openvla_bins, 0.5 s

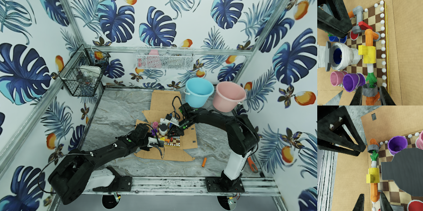R 69 181 835, -75 58 33, 9 -40 91, 23. L -32 213 823, 51 15 85, -11 99 -10, 25. Camera 854, 3 -64 -76

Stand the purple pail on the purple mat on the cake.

117 135 130 129 127 129 61 135 129 136 130 128 128 66
